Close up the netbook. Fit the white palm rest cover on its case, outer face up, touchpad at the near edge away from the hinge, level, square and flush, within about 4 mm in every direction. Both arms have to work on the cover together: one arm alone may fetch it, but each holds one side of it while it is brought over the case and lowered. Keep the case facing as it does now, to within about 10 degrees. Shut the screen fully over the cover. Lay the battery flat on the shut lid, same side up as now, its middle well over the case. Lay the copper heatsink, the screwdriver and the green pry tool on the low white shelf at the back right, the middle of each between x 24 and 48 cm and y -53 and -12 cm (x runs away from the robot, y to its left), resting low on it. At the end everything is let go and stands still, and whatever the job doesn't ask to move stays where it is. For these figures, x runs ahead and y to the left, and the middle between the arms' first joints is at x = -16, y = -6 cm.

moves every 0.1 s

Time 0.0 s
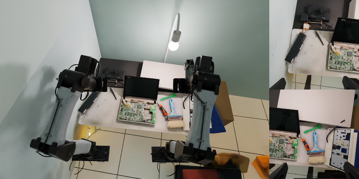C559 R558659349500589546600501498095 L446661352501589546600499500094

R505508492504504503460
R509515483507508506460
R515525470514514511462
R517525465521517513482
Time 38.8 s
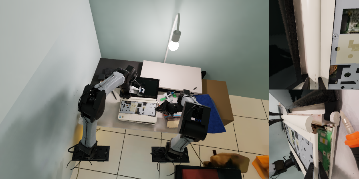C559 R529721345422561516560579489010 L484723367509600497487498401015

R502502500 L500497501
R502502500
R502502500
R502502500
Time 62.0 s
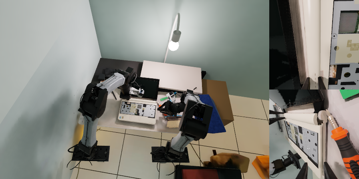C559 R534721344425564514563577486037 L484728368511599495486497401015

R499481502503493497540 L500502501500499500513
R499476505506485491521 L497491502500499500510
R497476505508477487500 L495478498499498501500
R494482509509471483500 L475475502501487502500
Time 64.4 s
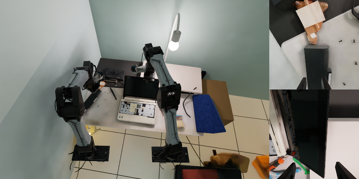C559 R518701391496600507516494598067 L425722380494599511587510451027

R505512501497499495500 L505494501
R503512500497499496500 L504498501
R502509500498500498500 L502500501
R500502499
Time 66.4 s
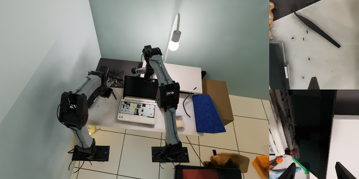C559 R519705391500600504515496599067 L450720365498600506592504461000

R499496501 L555511446492473497500
R499496501 L541512457494475498500
R499497501 L528514466495478499500
L512511480497483500500
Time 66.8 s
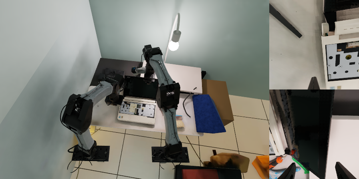C559 R519704391500600505515495599067 L465723353500600500597500477000

L502507490498488500500
L497504496499492500500
L496504496499495501500
L496504496499497501500
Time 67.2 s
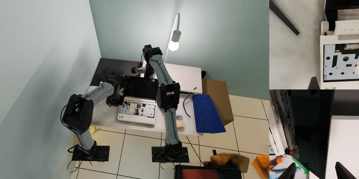C559 R519704391499600505515495599067 L466724352501600499599499484000

L495504496
L495503496
L496502498
L498500500
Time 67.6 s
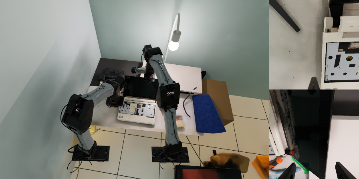C559 R519704391499600505515495599067 L466725351500600498599499486000

L498499501
hold
hold
hold
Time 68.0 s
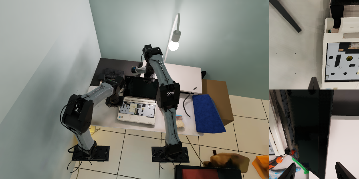C559 R519704391499600505515495599067 L466725351501600498599499486000

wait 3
L502508499
L503516497500499500500
L503520497
L505520499
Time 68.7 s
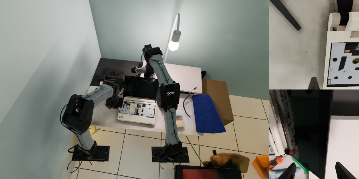C559 R519704391499600505515495599067 L465728350501600498599499487000

L509514502
L511511501
L513509499
L514508497
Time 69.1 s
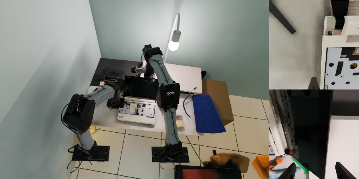C559 R519704391499600505515495599067 L467730350501600500599499488000

L510507498
L508506500
L505505501
L505505502
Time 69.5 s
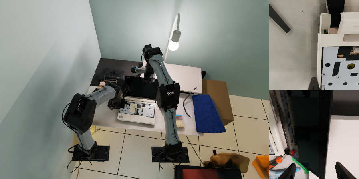C559 R519704391499600505515495599067 L468730350501600499599499488000

L505505501
L505504501
L505503501
L504501502
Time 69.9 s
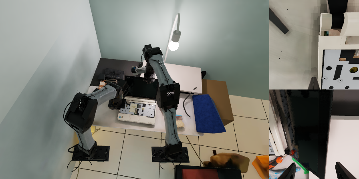C559 R519704391499600505515495599067 L468731350500600499599500488000

L503500502
L502500501
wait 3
R500512500497500499500 L490497502
R500523499495500499500 L480495503
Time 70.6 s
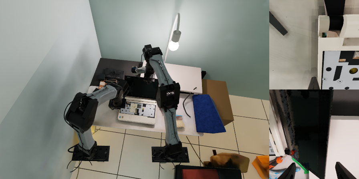C559 R519704392499600505515495599067 L469731350500600499599500488000

R500530498494500498500 L473474507498505502500
R500534497494500498500 L467452509497509504500
R499528491495500499500 L451448520495515506500
R499521488 L433456525493519509500
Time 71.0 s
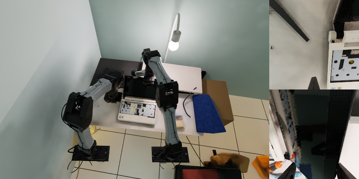C559 R519713389501600498515502599067 L461720359500600499598499482000

R497506483 L415474526490521512500
R496486481 L409488524486524515500
R494474470 L416499521484525514500
R492465458 L422502520485526513500
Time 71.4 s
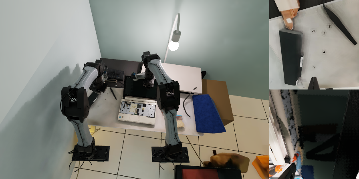C559 R518713387501600502516498599067 L435715372490599493594508468000

R490459444 L442511510488522510500
R489458435496499500500 L460520502490518507500
R488462427495499500500 L478516494492512505500
R487467422494499500500 L487511494494508503500
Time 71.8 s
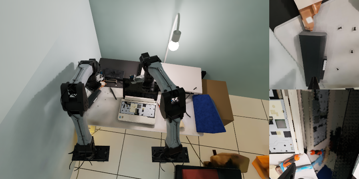C559 R516702372502600504515496599067 L425719375483598489588510454000

R487479420494500500500 L491505493496505503500
R488488419495500501500 L491504492496503502500
R489500423495501501500 L492504492496502502500
R490509428496501501500 L492504491496502502500
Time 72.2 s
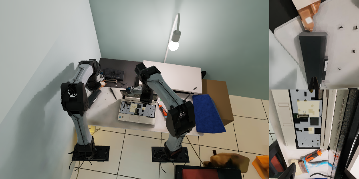C559 R512698349502600501513498599067 L424720375482598489587510451000

R492519438497502501500 L493503492496501502500
R493526445498502501500 L494502494497500501500
R494531455499503501500 L496501496
R495534463500503502500 L498501496
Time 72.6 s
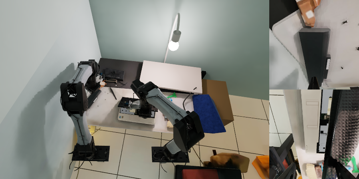C559 R510707331503600499512501599067 L422721374481597487586510451000

R496534473501503502500 L500501497
R496534479501503502500 L501500498
R496531486502503502500
R496530490503503502500
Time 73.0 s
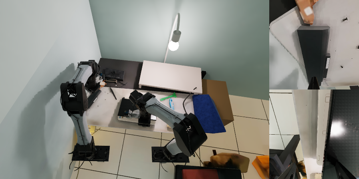C559 R510718323504600497513503599067 L422721373481597486586510451000

R496526494503502503500
R496522497503502503500
R497518500503501503500
R498516500503501502500
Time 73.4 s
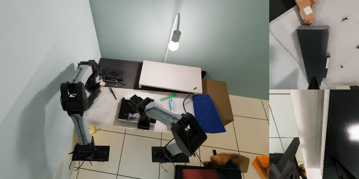C559 R509725322503600498515501599067 L422721373481597486586510451000

R499512500
R499508500
R501507498
R501507498
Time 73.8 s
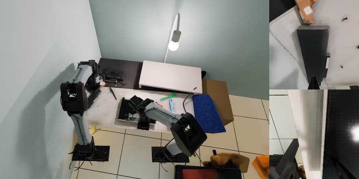C559 R509725322502600499515501599067 L422721373481597486586510451000

R501507498
R501507498
R501507498
R502507498
R502507498
R501507498
R501507498
R502507498
R501507498
R502507498
R502495498500499500469 L500500500500500500540
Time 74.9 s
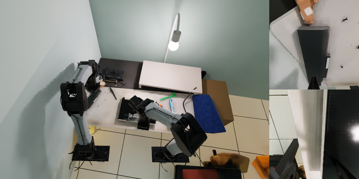C559 R509725322502600500516500599061 L422721373481597486586510451006

R501483498500499500469 L500500500500500500540
R507477504501510500482 L500500500500500500540
R512471512503520501500 L500500500500500500531
R518478518504531501500 L500500500500500500524
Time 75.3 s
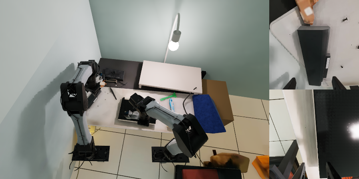C559 R510721325501600501525499597036 L422721373481597486586510451064

R524487521505537500500 L500500500500500500509
R525494522505540500500 L499509499
R525496524506541499500 L499518499
R524496528507542499500 L499527499
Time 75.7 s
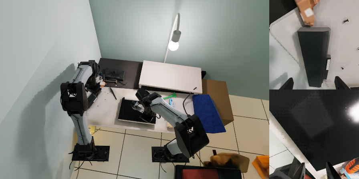C559 R516720331501600503560497580036 L422722373481597486586510451069

R523497530508543499500 L499533498
R523497532509543499500 L499530499
R523498532509544499500 L499525501
R523497533509544499500 L499515502
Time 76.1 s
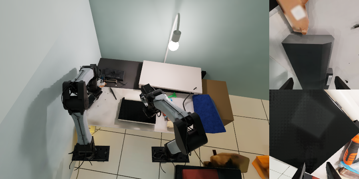C559 R522720338503600506587494548036 L422730373481597485586509450069

R524497534509544499500 L499510501
R524497534509544498500 L499506500
R525497533509544498500 L499505498
R525497532509544498500 L499505497
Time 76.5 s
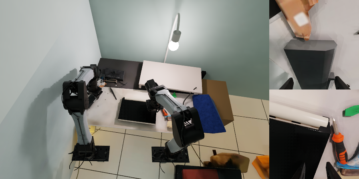C559 R528721347507599508599493508036 L422731374481597486586510451069

R527497532509545497500 L499505497
R527497532509545497500 L499504497
R528497532509545497500 L499502498
R528497531509545497500
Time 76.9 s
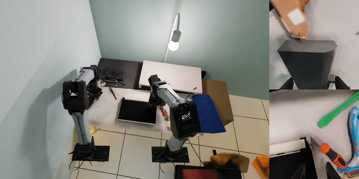C559 R534722356511599509594493465036 L422732373481597486586510451069

R529497530509545497500
R529497530509545496500
R530497529508545496500
R529498526508544496500
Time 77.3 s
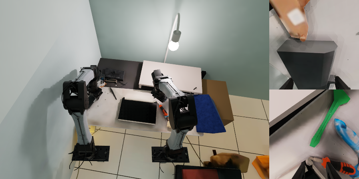C559 R540722366515598510571497429036 L422732373481597486586510451069

R528500523507543496500
R525502515505537496500
R522503511504531496500
R517501504502521495500
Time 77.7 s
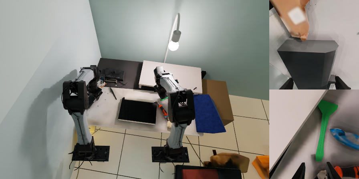C559 R544724371517598509543501410036 L422732373481597486587510451069

R514498501501513495500
R512496500500508495500
R512496500500505495500
R512497500500503495500
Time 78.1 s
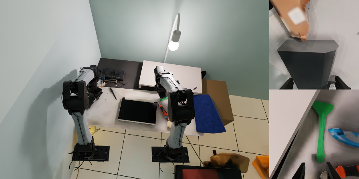C559 R544724372518598509536502407036 L422732373481597486587510451069

R512497499500502495500
R510498499500502496500
R507498499500501497500
R504499500
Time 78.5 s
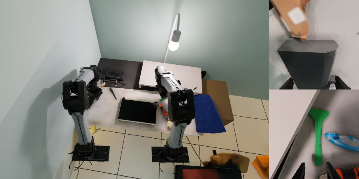C559 R547723371522597508535500406036 L422732373481597486587510451069

hold
hold
hold
hold
hold
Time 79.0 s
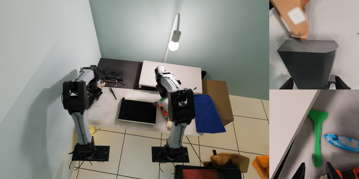C559 R547723371523597508535500406036 L422732373481597486587510451069

R502510498 L500500500500500500460
R505520496 L500500500500500500460
R505527496 L500500500500500500460
R503529496 L500500500501500500460
